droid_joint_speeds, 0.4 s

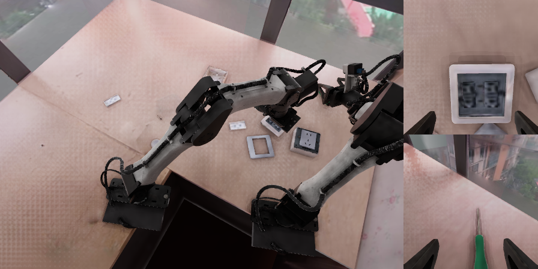R joints -33 118 62 24 -53 -29, 475 -382 96, 86 39 -32, 42 -90 4, 76. L joints -54 138 120 -56 -5 -16, 325 -193 52, 23 -17 -96, -61 -79 -1, 93. Camera -114 6 733, 44 7 -90, 15 -99 0

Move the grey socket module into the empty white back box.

[-0.03, -0.38, 0.06, -1.30, 0.23, -0.96, 0.19, 0.16, -0.26, -0.22, -0.25, 0.07, 0.12, 0.00]
